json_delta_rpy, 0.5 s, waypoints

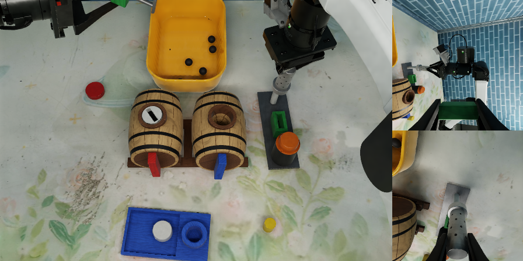R 450 -157 137, 8 3 -100, 32 -95 0, 25. L 432 115 337, 35 -92 -18, -7 -22 97, 44. Camera 11 4 730, 46 0 -89, 0 -100 0

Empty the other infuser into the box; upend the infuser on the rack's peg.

{"right": {"position": {"x": 5.4, "y": 2.0, "z": -20.3}, "rotation": {"roll": 0.0, "pitch": 1.6, "yaw": 0.0}, "grip": 0.00}, "left": {"position": {"x": 0.1, "y": -0.1, "z": 0.6}, "rotation": {"roll": 0.3, "pitch": 0.3, "yaw": -0.3}, "grip": 0.00}}
